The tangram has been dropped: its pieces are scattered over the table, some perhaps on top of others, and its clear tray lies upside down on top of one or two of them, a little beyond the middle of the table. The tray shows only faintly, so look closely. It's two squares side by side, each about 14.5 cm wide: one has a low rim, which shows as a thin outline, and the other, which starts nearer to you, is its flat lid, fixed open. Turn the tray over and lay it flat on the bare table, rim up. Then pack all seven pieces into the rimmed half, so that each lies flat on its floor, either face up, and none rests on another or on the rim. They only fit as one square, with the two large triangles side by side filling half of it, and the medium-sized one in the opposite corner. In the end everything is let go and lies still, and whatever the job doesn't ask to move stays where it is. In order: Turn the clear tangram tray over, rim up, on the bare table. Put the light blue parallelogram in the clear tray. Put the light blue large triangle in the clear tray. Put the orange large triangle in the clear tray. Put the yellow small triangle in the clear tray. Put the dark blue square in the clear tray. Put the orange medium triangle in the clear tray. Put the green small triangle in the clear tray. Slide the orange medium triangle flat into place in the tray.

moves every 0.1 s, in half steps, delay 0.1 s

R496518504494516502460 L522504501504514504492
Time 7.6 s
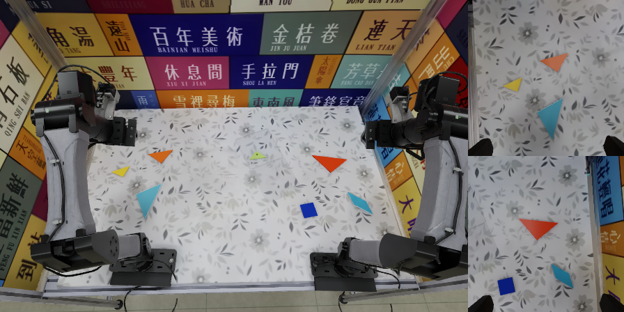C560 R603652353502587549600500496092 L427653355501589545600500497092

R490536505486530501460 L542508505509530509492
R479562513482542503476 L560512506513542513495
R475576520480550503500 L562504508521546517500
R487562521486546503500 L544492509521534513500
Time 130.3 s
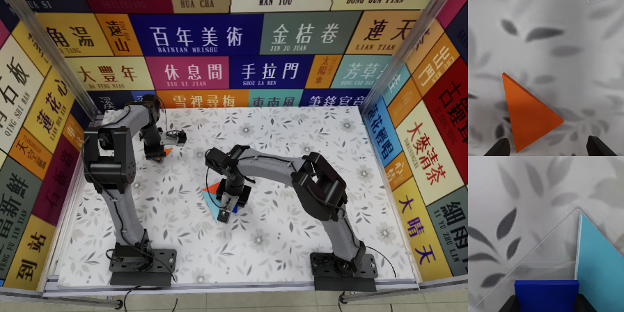C560 R503725328491597476406499533047 L436721379500600500521501402064

L502500504
hold
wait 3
R500500500500500502514 L500502506
R500500500500500502510 L499504512500502500500
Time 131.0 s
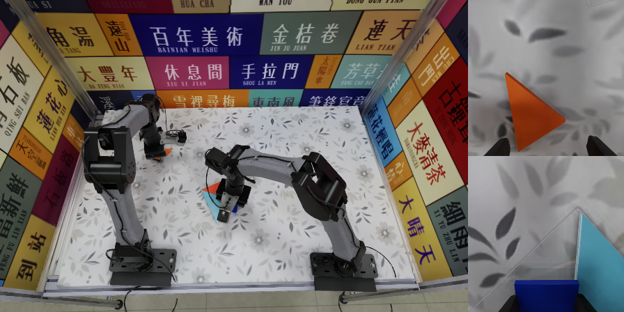C560 R502725329490597477406498533049 L436721380500600501521501402064

R504500496500500500505 L499508512
R510500493 L499516508
R513500491496500496500 L498526500
R513500491496500496500 L498530496494502500500
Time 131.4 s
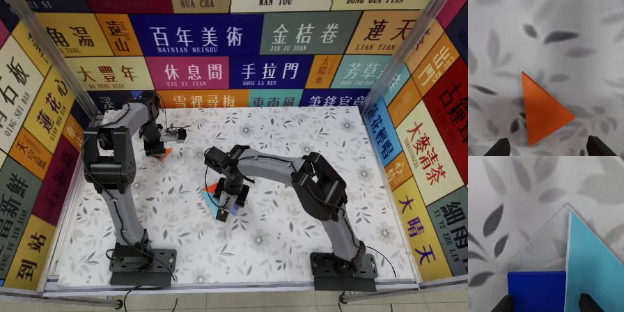C560 R501725330488597479406495533057 L436719382500600504521504402064

R513500491496500496500 L498536496494502500500
R513500491496500496500 L500540496494502500500
R513498491 L500544496494502500500
R508496493 L498546496494502500500
R508496495 L498548496494502500500
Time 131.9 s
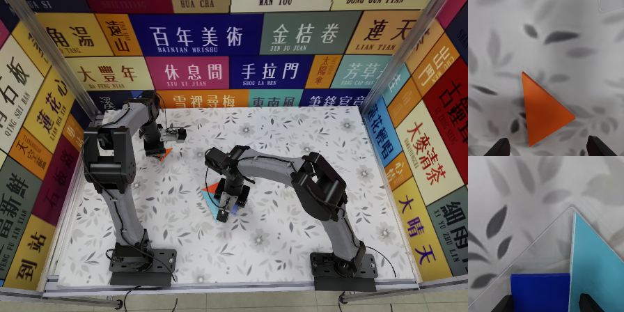C560 R501726329489597478406496533057 L436719382500600504521504402064

R506496494 L498548496494502500500
R502496498 L498546496494502500500
R500494500 L500544494494502500500
R498494500 L498542494494502500500
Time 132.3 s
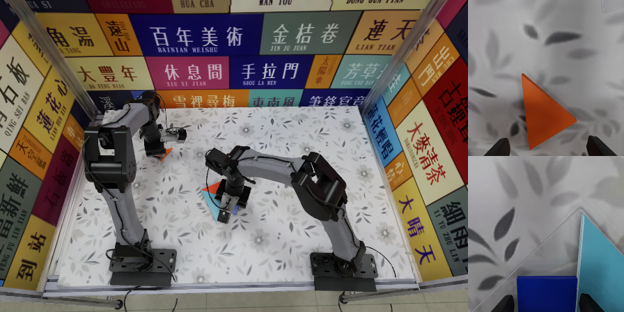C560 R503726328490597477406498533057 L436720382500600504521504402064

R498494502 L498540494
R498494502 L498540494
R498494502 L500534494
R498494502 L500520498
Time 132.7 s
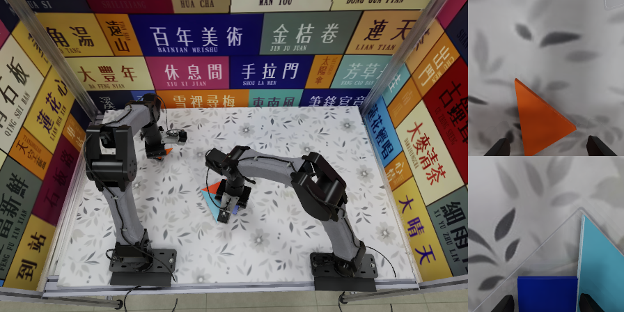C560 R503726328490597477406498533057 L436723381500600501521501402064

R498494502 L500506502
R498494502 L500500504
R498496502
R498496502
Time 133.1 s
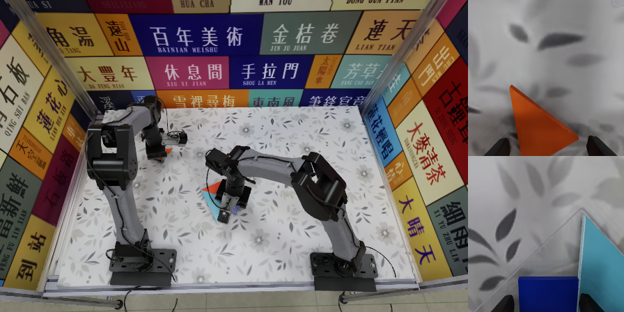C560 R503726328490597476406499533057 L436725382500600502520502402064

R498496502
R498496502
hold
hold
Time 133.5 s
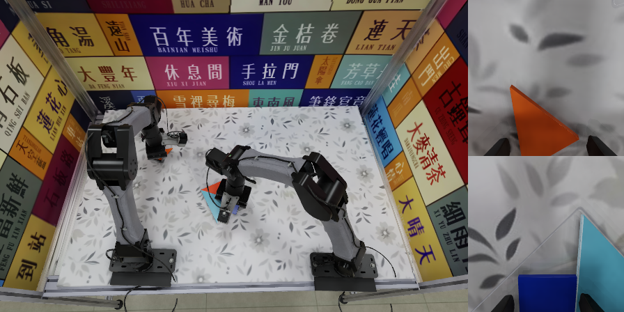C560 R503725328490597477406498533057 L436725382500600502520502402064

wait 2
R498476500 L500502498
R498452500 L500506498
R505440518502510498491 L500508498
R508434539506522500491 L500510498
R518450555508534497495 L500512500
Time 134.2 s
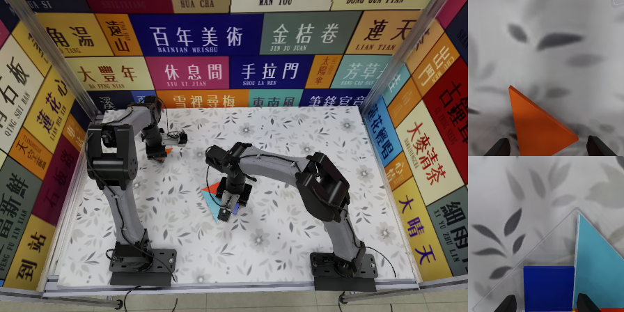C560 R503719330489597477406497535049 L436726381500600501520501402064

R528466564508544495500 L500512502
R531478576511548491500 L500508502
R533482584513550491500 L500506502
R534484594515550489500 L502502504
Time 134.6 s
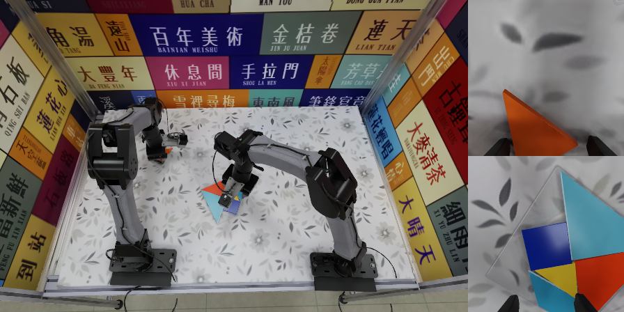C560 R508715339486597482416498555049 L436727381500600500520500402064

R534488596513550489500 L502502504
R525494576511538491500
R527506574509536489500 L500502502502500500479
R531518574505538484500 L500502502500500500479
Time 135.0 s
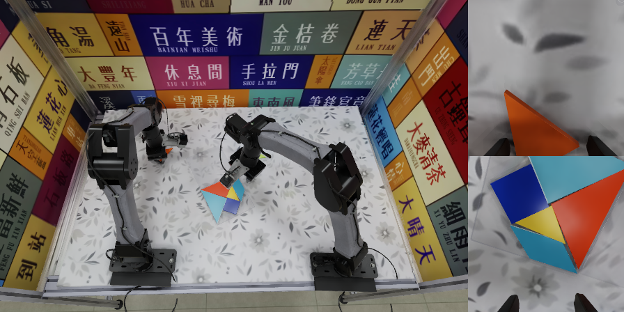C560 R513711352484598490430496571049 L436727381500600501520501402055

R528520568505534486500 L500502500500500500489
R533528576503538484500 L500500500500500500495
R537532577503540482500 L500500500500500500495
R526532568503532484500 L500500500500500500495
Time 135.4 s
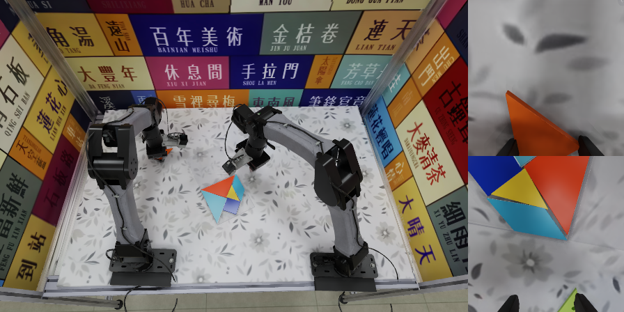C560 R517710361485599494441496581049 L436727381500600501520501402049

R532534570503536482500 L500500500500500500505
R534534570501540482500
R526534558501534484500
R530536556501538484500
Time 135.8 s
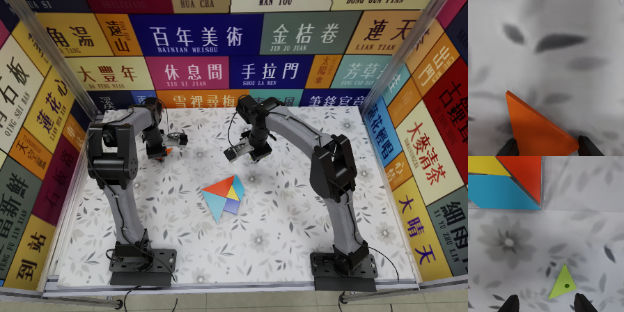C560 R521711372488599499458496591049 L436727381500600501520501402049

R529538550499538482500
R521536547501534484500
R521540545499534484500
R522544535499532484500
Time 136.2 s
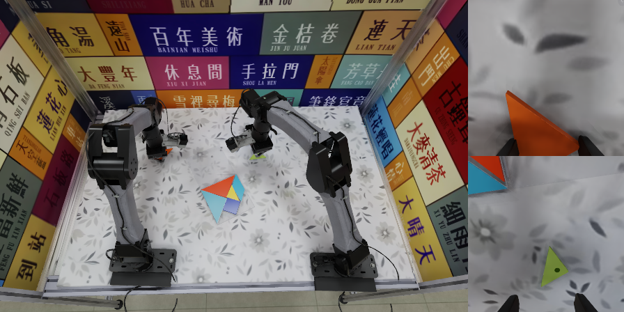C560 R524712378491600500472497596049 L436727381500600501520501402049

R520544535499530484500
R518542529499524486500
R513542523501516488500
R511546517501512488500
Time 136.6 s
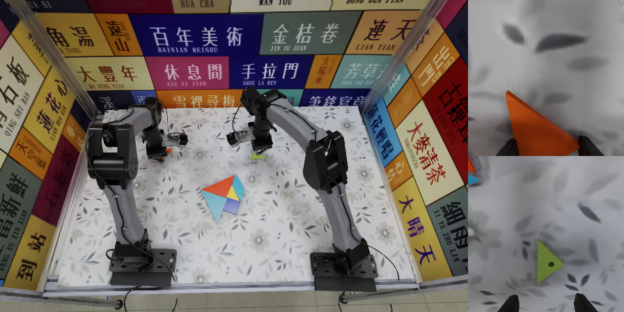C560 R526713381494600501483498599049 L436727381500600501520501402049

R507550512501508490500
R505556512501506490500
R505558512501504490500
R503554516501504492500
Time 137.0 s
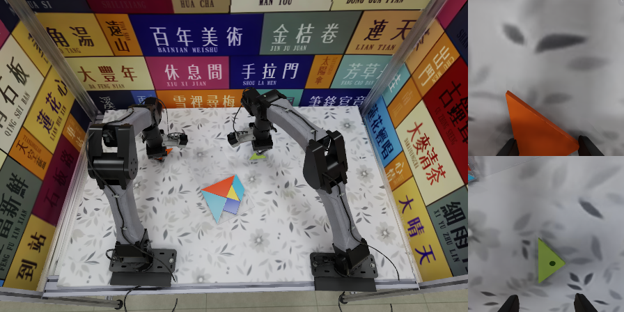C560 R526715381495600500485499599049 L436727381500600501520501402049

R503550518503504492500
R503548516503504492500
R503548516503504492500
R503548516503504492500
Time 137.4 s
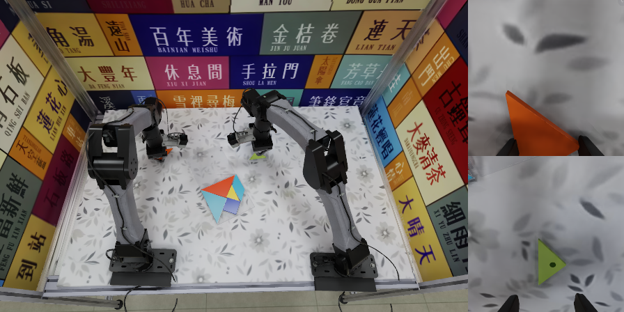C560 R526715381495600500485499599049 L436727381500600501520501402049

R503544516503504492500
R503540514501502492500
R503528508
R500510506
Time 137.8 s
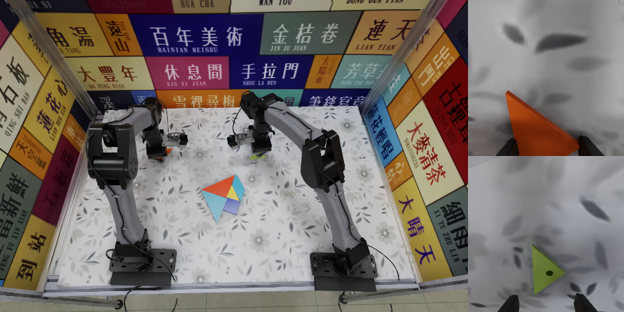C560 R527721382498600499486501599049 L436727381500600501520501402049

R498494506
R496490504
R496490504
R496490502
R496490502
R496492502
R496492502
R498492502
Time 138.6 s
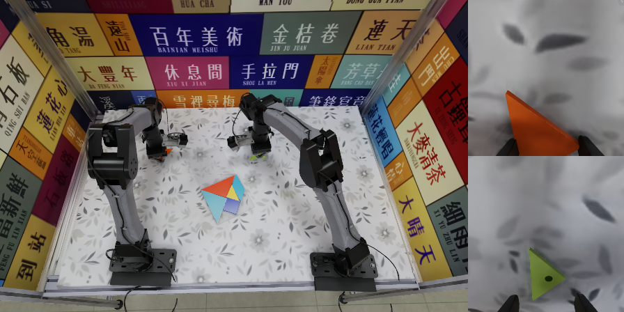C560 R527722383499600500486500599049 L436727381500600501520501402049

R498494502
R498496500
hold
hold
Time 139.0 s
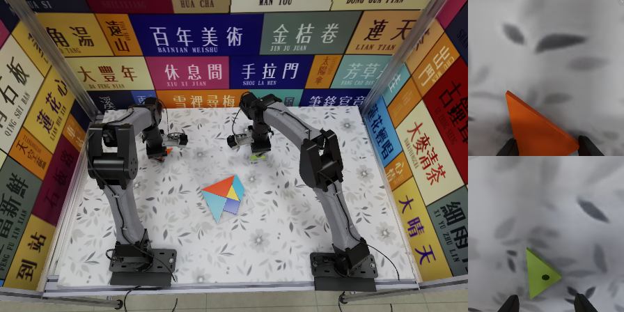C560 R526721383498600501486499599049 L436727381500600501520501402049

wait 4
R502500496
R502500496
R502500496
R502508496
R502514496
R502518496
R500524494
R500528496
R500524498
R498522502
R498522500
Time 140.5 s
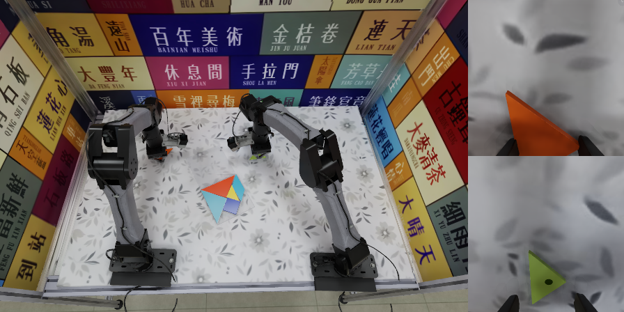C560 R527723383499600500486500599049 L436727381500600501520501402049

R498522500
R500522500
R500518502
R500518500
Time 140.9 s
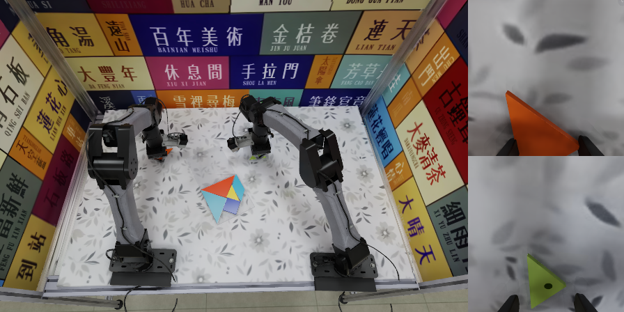C560 R527724383498600500486500599049 L436727381500600501520501402049

R500518498
R500516498
R500514500
R500514500
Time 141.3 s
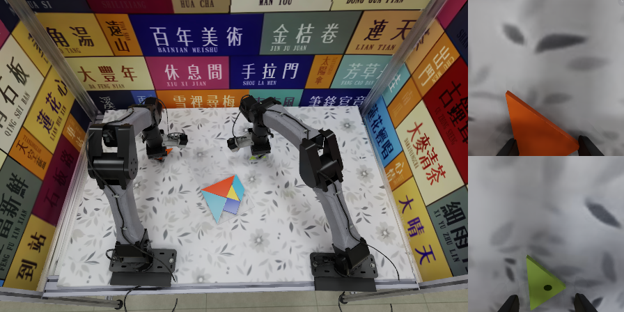C560 R527725383498600500486499599049 L436727381500600501520501402049

R500512500
R500508500
R500504500
hold
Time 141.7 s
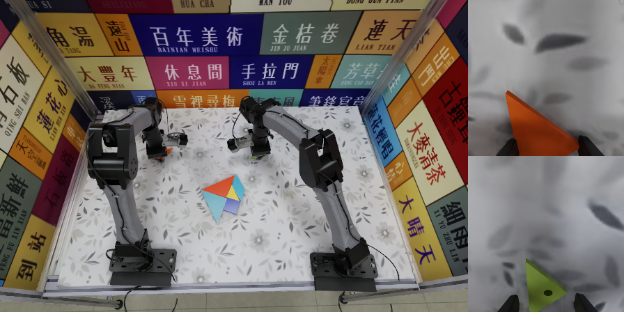C560 R527726383498600500486499599049 L436727381500600501520501402049

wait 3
R498500500
R496502502
R498504502
R498508502
R498510502
R498512502
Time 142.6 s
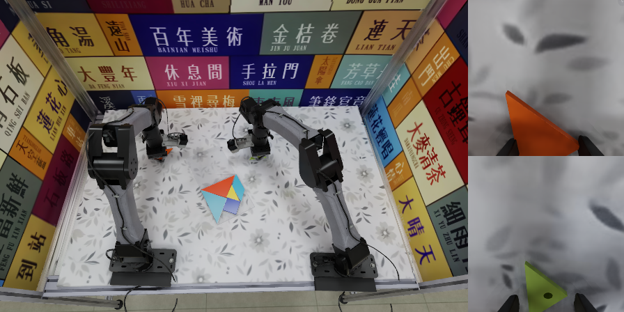C560 R527726383498600501486499599049 L436727381500600501520501402049

R500512500
R500512498
R502512498
R502512498
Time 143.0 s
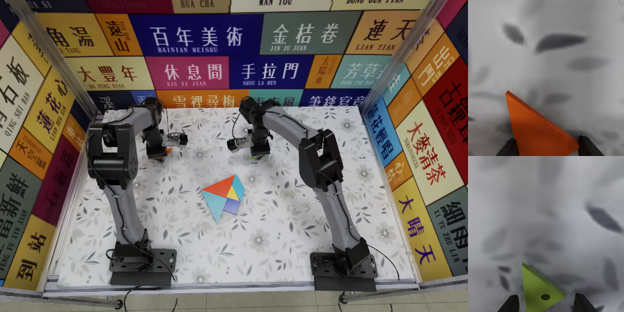C560 R526727383498600501486498599049 L436727381500600501520501402049

R502510498498500498479
R500510496498500498479
R502510498498500498488
R502510498
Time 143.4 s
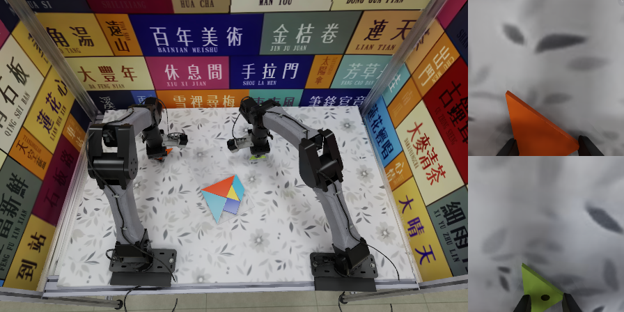C560 R526727383498600501486498599028 L436727381500600501520501402049

R500510498
R500508498
R500506498
R500506498
R500506498
R500506498
R500504498
R500504498
R500504498
R500504498
R500504498
R500504498
R500504498
R500504498
R500504498
R500500498
R500498498
R500496498
R500492498
R500494498500500500530
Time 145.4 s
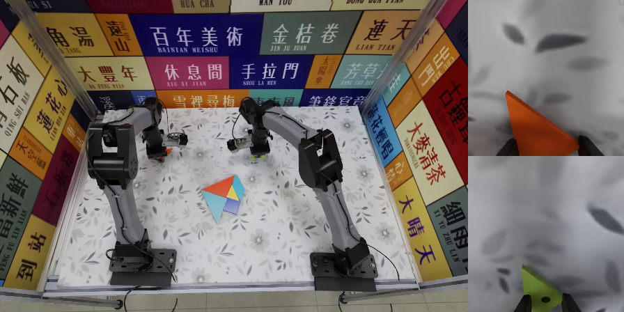C560 R526727383498600501486499599028 L436727381500600501520501402049

R500494498500500500530
R500494496498500500517
R500486500
R500486500
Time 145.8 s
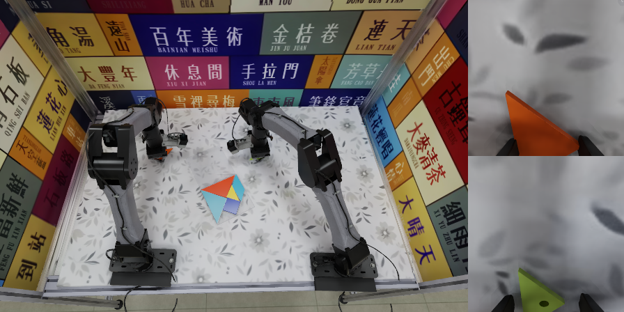C560 R527728383499600501487499599057 L436727381500600501520501402049

R500486500
R500486498
R500486498
R500490498
R500494498
R500496498
R500500498
hold
R500502498
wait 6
R500502498500500500470
R500502498500500500471
R500498498500500500484
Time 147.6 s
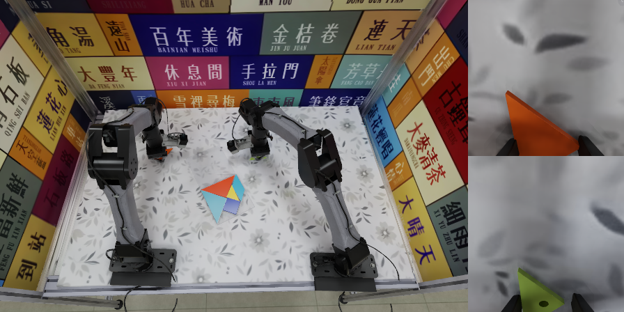C560 R527728383499600501487499599032 L436727381500600501520501402049

R498492496500500500495
R500492498500500500495
R500492498500500500495
R500492498500500500505
R500492498
R500492498
R500492498
R500492498
R500492498
R500492498
R500492498
R500492498
R500494498
R500494498
R500494498
R500494498
R500494500
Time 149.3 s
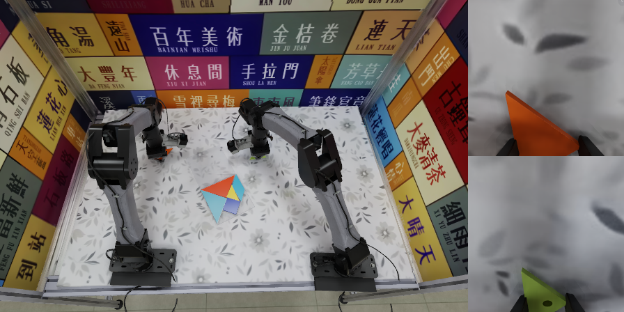C560 R527728383499600501487499599032 L436727381500600501520501402049

R500494500
R498494502
R498494504
R498494504
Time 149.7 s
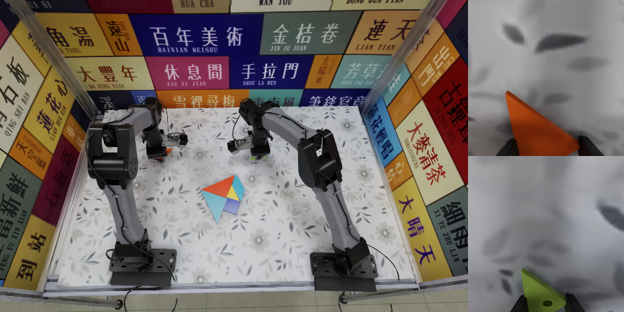C560 R527728382500600500487500599032 L436727381500600501520501402049

R496494504
R496494506
R498478506
R498464506
R480440473502496506500
R459418445501490514500
R447426424501488516500
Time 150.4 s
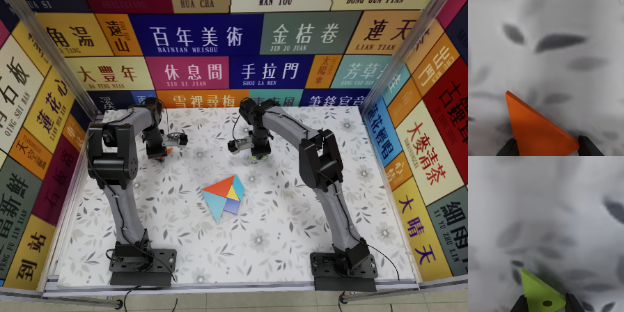C560 R526722379499600500485500599032 L436727381500600501520501402049

R443450414497488516500
R449480417495490514500
R465504446495496510500
R461506453497496512500
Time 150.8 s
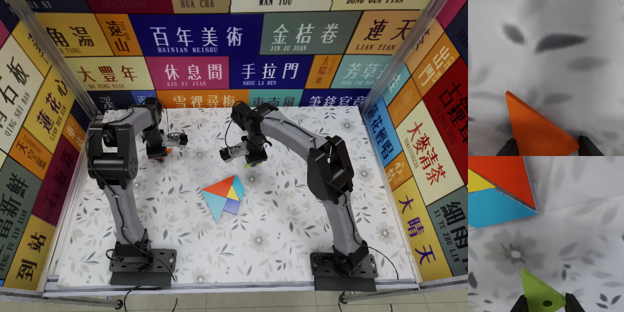C560 R519714363495600497477502597032 L436727381500600501520501402049

R451498457501496516500
R443492444503494518500
R447490458503496518500
R447494458503496518500
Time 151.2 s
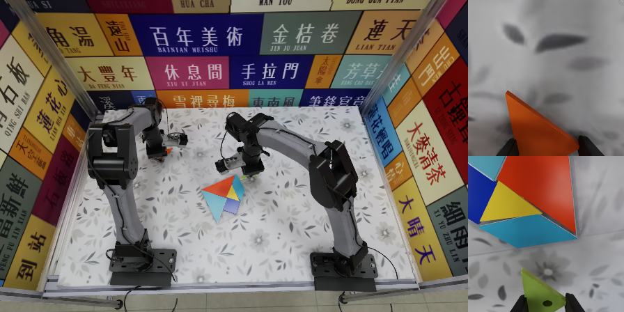C560 R515714354493600495473503596032 L436727381500600501520501402049

R447500456503498518500
R444504442501496518500
R447500456501496516500
R443498458501496518500
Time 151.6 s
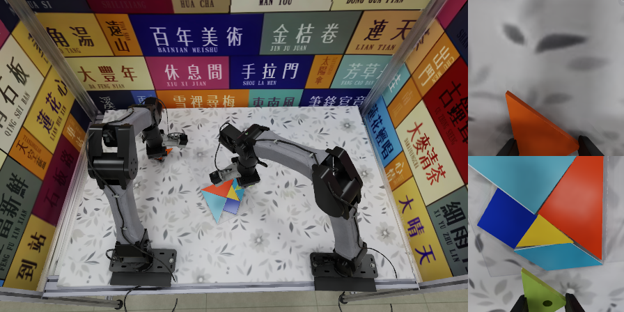C560 R510713343490599493470503595032 L436727382500600501520501402049

R443502454501498520500
R442506440499496520500
R445502452499496518500
R444504460499496520500
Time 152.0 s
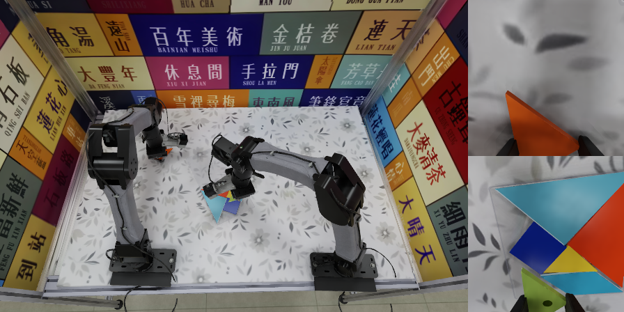C560 R505714333486599491466503594032 L436727382500600501520501402049

R448510469499498520500
R452514467499496518500
R452512469499496518500
R454508475499496518500
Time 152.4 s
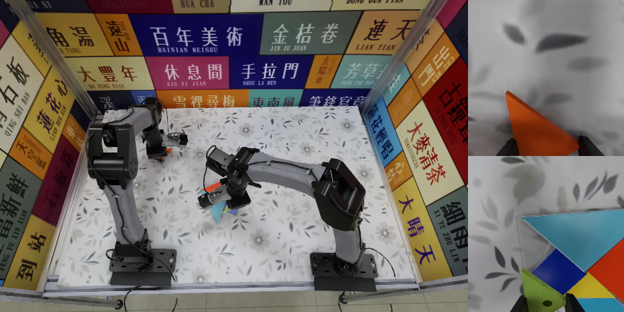C560 R500716325483598489462504592032 L436727382500600501520501402049

R459504485499498518500
R462502494501498518500
R466506498501500516500
R470510502501500514500
